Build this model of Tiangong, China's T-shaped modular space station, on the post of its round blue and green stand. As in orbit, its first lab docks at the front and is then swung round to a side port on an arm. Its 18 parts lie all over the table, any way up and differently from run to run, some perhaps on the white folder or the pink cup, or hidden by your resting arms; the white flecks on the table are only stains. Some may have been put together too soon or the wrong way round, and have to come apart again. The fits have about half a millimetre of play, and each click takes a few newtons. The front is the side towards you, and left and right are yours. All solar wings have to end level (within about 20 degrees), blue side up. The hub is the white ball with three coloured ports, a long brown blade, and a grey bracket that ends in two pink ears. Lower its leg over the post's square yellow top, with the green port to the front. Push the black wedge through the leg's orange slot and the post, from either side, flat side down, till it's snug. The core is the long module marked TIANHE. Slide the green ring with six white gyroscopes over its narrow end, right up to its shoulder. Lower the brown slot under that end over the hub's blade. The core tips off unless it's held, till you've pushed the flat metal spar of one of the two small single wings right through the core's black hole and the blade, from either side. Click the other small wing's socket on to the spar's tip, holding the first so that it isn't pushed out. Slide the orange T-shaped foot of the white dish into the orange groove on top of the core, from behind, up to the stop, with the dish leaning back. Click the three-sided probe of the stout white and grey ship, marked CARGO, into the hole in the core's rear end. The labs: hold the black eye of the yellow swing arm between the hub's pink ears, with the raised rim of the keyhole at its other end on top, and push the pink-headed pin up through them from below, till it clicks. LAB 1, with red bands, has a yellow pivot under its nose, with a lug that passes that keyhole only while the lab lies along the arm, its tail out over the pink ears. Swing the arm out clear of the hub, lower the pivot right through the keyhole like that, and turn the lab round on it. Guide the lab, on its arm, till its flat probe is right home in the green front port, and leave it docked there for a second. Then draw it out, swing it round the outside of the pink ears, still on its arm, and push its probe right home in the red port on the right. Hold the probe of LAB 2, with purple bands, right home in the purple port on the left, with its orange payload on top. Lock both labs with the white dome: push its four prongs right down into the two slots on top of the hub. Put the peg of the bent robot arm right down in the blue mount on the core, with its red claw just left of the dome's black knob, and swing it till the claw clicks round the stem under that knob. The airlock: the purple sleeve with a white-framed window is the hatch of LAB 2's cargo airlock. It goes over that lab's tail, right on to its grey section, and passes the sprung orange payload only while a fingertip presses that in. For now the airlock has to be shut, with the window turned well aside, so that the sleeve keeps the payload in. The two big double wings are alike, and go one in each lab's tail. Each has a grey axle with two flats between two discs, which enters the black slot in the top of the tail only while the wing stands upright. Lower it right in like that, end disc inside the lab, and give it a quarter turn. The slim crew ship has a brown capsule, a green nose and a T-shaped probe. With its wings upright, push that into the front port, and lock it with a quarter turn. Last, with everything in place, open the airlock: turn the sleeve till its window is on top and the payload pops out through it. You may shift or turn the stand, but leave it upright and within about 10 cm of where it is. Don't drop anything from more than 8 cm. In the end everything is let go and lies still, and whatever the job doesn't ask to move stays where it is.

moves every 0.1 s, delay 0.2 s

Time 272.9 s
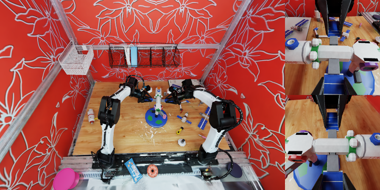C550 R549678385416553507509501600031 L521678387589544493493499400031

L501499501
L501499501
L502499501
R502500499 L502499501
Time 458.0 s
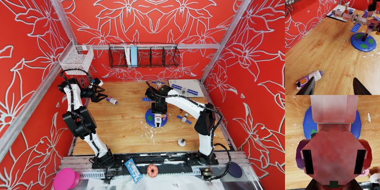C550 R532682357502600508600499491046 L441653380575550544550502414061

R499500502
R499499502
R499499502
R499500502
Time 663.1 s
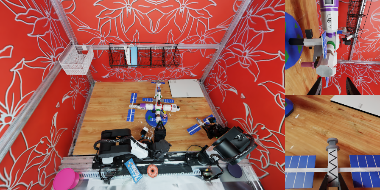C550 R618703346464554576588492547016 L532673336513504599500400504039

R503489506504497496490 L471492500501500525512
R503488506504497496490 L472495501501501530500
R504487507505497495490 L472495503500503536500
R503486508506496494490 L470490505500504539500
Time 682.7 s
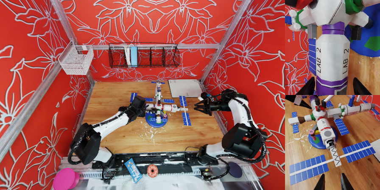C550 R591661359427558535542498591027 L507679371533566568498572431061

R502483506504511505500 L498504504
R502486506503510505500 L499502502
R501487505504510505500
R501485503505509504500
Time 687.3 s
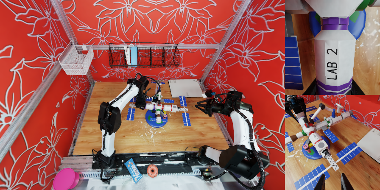C550 R591653358434550555564500577027 L506680372521598503492505400047

L503500499497501496490
L503500499498501496490
L503500499498501496490
L503500499498501496490
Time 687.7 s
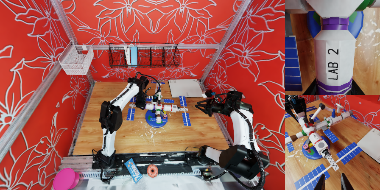C550 R591653358434550555564500577027 L506680372521598501492502400047

L502500499499501497490
L502500499
L502500499
L502500499
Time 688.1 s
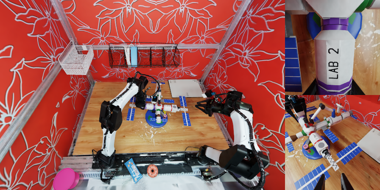C550 R591653358434550555564500577027 L506680372523597499491501400047

hold
hold
hold
hold
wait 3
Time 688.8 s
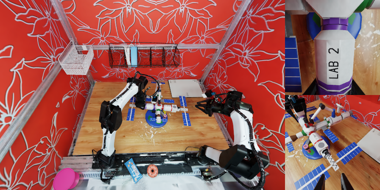C550 R591653358434550555564500577027 L506681372524597499492501400047

hold
hold
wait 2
L500499501500500500514
L500499501500500500513
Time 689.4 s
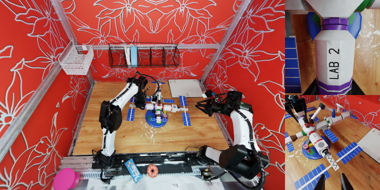C550 R591653358434550555564500577027 L506681372525597498492501400047

L500499501500500500512
L495500498
L493501497499500504500
L493501497499500504500
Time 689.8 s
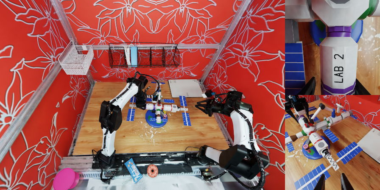C550 R591653358434550555564500577027 L508680373528596500491502400059

L494500496504500504500
L496500496510500503500
L497499497516500502500
L500495502522499499500
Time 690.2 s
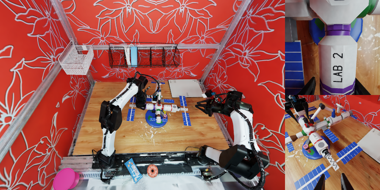C550 R591653358434550555564500577027 L507681372527596500491502400059

L502492508527498497500
L503492509528497496500
L504492510529497496500
L504491511529497495500
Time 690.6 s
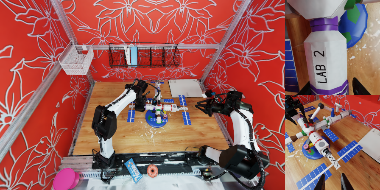C550 R591653358434550555564500577027 L506682370526595517489520403059

L504491510529497495500
L504491510528496495500
L504491509526496495500
L504491509524497495500
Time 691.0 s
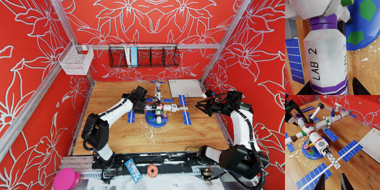C550 R591653358434550555564500577027 L505682370528587542490545411059

L504492508517497496500
L504492507511498497500
L504492507507499498460
L503493506506499498460
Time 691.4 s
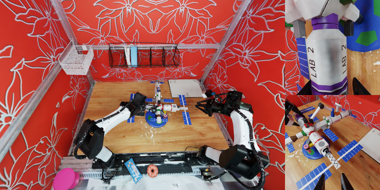C550 R591653358434550555564500577027 L505682371528577557493561421059

L502496502503499498460
L502497502503499498460
L502496502503499499460
L501497502498499499490
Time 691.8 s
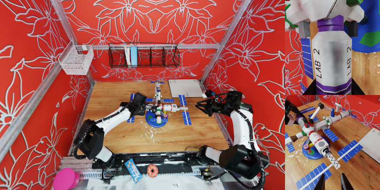C550 R591653358434550555564500577027 L506681372529575560493564423048

L500497502493499499490
L501497502486500500490
L502498501480500501490
L502499500476501501490
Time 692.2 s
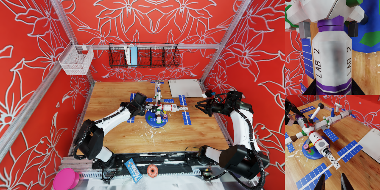C550 R591653358434550555564500577027 L506680372528576559493563423048

L501499498475500500490
L501500496474500500490
L500500496475500500490
L500500496477499500490
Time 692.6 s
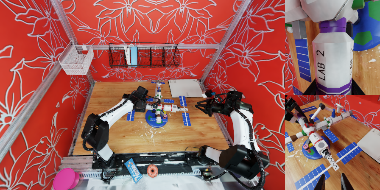C550 R591653358434550555564500577027 L506680373526587542490546412048

L500500496479499499490
L500500497485499499490
L500499497490499498490
L501499498493499498490
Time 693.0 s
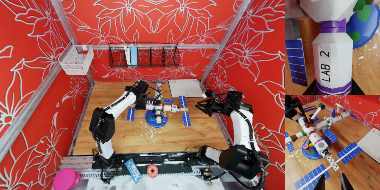C550 R591653358434550555564500577027 L506680372524594525489528405048

L501499499495499498490
L501499499495499498490
L500499499495499498490
L501499499496499498490
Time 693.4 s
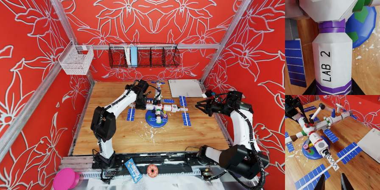C550 R591653358434550555564500577027 L506680372524595522489525404048

L501499499497499498490
hold
hold
hold
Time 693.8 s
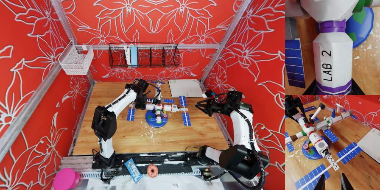C550 R591653358434550555564500577027 L506680372525595519490522403047

hold
L500498500497499501490
L500498499493499502490
L500498499489499502490
L500498499487500501490
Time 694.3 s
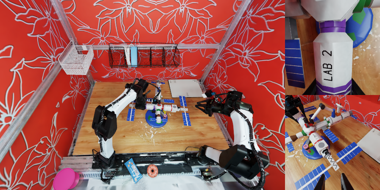C550 R591653358434550555564500577027 L506680372525596516491519402047

L500499499488500501490
L500499499490500500490
L500498499493500500490
L500498500495500500490
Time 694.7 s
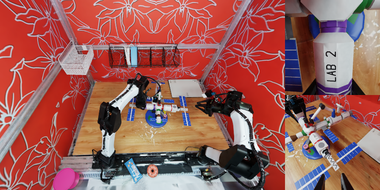C550 R591653358434550555564500577027 L506680371522597503491505401047

hold
hold
L500499501501501499517
L501499501501501499517
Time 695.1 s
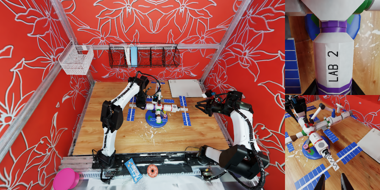C550 R591653358434550555564500577027 L506680371522598497492499400047

L501499501501501499516
L498500501
L496502501
L496502501
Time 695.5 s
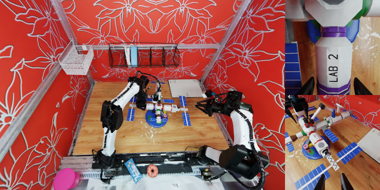C550 R591653358434550555564500577027 L507680371524597497491499400063

L496502500
L496502500
L496502500
L496502499
L497502499
L497502498
L498500498
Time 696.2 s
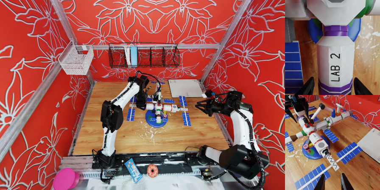C550 R591653358434550555564500577027 L507680372523597498491500400063

hold
L500498500
L500498500
hold
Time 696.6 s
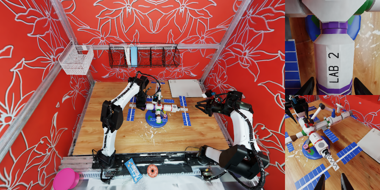C550 R591653358434550555564500577027 L507680372522597497491499400063

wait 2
L501498499505500499500
L502496499510500498500
L502495499516500497500
L505493503521500496500
